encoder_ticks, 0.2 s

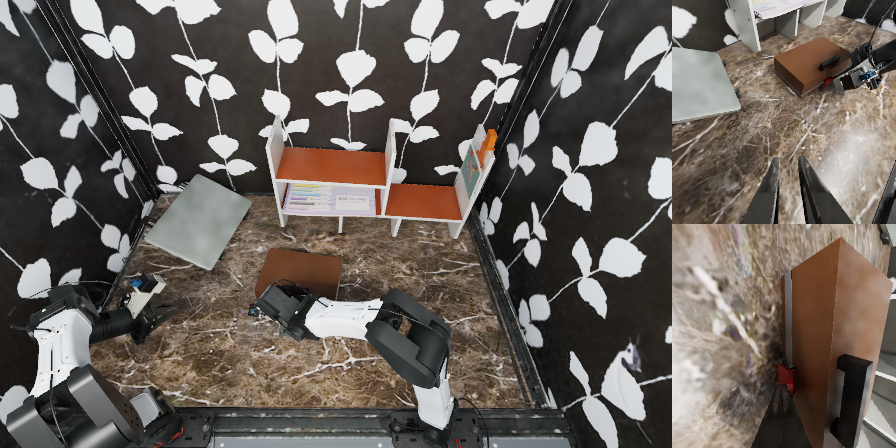R joints 60 110 67 -19 24 -30, 274 41 36, 56 17 -81, 82 -15 55, 0. L joints 41 65 44 -63 54 83, 223 317 148, 57 -58 -58, -70 -71 2, 21. Camera -131 -64 882, 65 -1 -76, 0 -100 2
2735,3295,2805,1828,2318,1706,0,2514,2789,2547,1330,2661,2988,21

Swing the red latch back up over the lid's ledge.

2737,3292,2805,1826,2304,1703,0,2514,2789,2547,1330,2661,2988,20
